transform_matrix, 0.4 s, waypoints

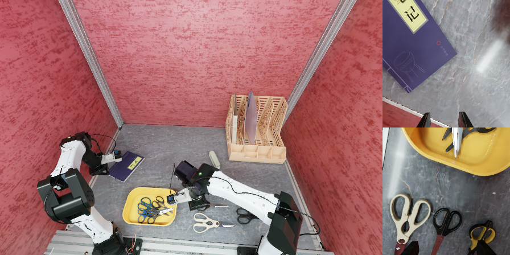R 171 -4 137, 3 16 -99, 94 34 8, 55. L 285 435 129, 7 -15 -99, -86 -51 1, 29. Camera -86 -17 862, 69 5 -72, 7 -100 0
right matrix: -0.348 0.937 0.029 0.171 0.927 0.339 0.160 -0.004 0.140 0.082 -0.987 0.137; gripper: 0.055
left matrix: 0.501 -0.862 0.072 0.285 -0.849 -0.506 -0.151 0.435 0.167 0.015 -0.986 0.129; gripper: 0.029

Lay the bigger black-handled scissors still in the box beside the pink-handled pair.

right matrix: -0.379 0.924 0.049 0.151 0.916 0.367 0.164 0.082 0.134 0.107 -0.985 0.128; gripper: 0.056
left matrix: 0.500 -0.863 0.071 0.285 -0.850 -0.505 -0.149 0.435 0.165 0.014 -0.986 0.129; gripper: 0.030
